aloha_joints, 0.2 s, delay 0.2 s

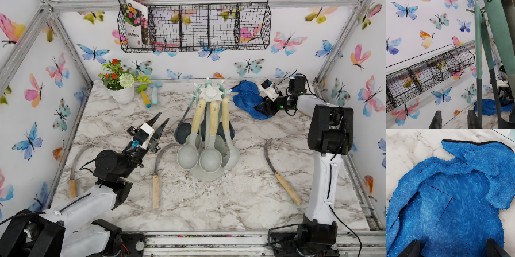R joints -8 143 106 -19 -38 -42, 585 -267 20, 52 57 -64, 74 -68 -1, 67. L joints -23 65 17 69 16 17, 294 131 305, 72 -61 33, -49 -78 -38, 22. Camera -106 31 835, 56 1 -83, 0 -100 -2
[-0.407, 1.139, 0.300, 1.202, 0.285, 0.300, 0.24, -0.136, 2.492, 1.847, -0.327, -0.658, -0.729, 0.72]

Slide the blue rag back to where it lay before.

[-0.407, 1.139, 0.300, 1.202, 0.285, 0.300, 0.25, -0.141, 2.415, 1.856, -0.417, -0.660, -0.729, 0.73]
